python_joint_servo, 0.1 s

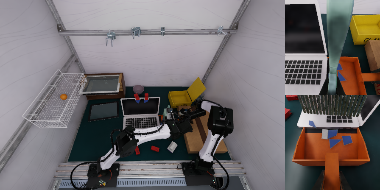R joints -13 116 75 -68 -50 -112, 318 -243 70, -3 80 -60, 100 4 0, 21. L joints -73 127 112 -53 -56 -64, 286 -123 168, 86 5 -51, 4 -100 -3, 11. Camera -134 52 890, 66 0 -75, -1 -100 0
right.servo_j([-0.227, 2.022, 1.305, -1.183, -0.881, -1.961])
right.gripper.move(0.021)
left.servo_j([-1.267, 2.215, 1.948, -0.920, -0.972, -1.126])
left.gripper.move(0.011)

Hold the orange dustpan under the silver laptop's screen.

right.servo_j([-0.252, 1.996, 1.265, -1.186, -0.882, -1.992])
right.gripper.move(0.000)
left.servo_j([-1.285, 2.228, 1.985, -1.132, -0.991, -1.265])
left.gripper.move(0.000)
